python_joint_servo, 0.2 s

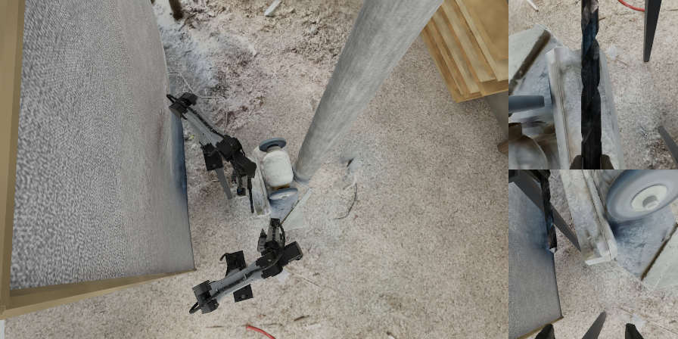R joints 12 61 61 -75 -38 -53, 165 -167 1450, 7 65 -76, 95 -28 -15, 45. L joints -57 64 45 -36 9 45, 138 52 1369, 18 -55 -82, -94 15 -31, 12. Camera 85 -245 2701, 7 27 -96, 97 -24 0
right.servo_j([0.214, 1.067, 1.071, -1.309, -0.671, -0.925])
right.gripper.move(0.045)
left.servo_j([-0.991, 1.125, 0.777, -0.626, 0.154, 0.779])
left.gripper.move(0.012)

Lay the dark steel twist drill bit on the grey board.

right.servo_j([0.187, 1.086, 1.066, -1.387, -0.715, -1.030])
left.servo_j([-1.068, 1.199, 0.850, -0.480, 0.033, 0.768])
left.gripper.move(0.000)
